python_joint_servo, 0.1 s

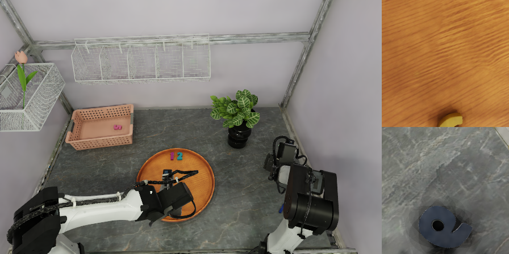R joints -17 96 39 9 7 7, 368 -443 30, 59 -32 -74, -46 -89 1, 76. L joints -67 95 60 -37 -22 -59, 197 10 76, 46 -11 -88, -8 -99 8, 36. Camera -121 -68 876, 64 0 -76, -2 -100 -2
right.servo_j([-0.305, 1.680, 0.686, 0.153, 0.119, 0.126])
right.gripper.move(0.076)
left.servo_j([-1.163, 1.651, 1.041, -0.644, -0.391, -1.033])
left.gripper.move(0.036)

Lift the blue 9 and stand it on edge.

right.servo_j([-0.319, 1.779, 0.754, 0.214, 0.110, 0.117])
right.gripper.move(0.077)
left.servo_j([-1.008, 1.359, 0.701, -0.153, -0.187, -0.715])
left.gripper.move(0.035)
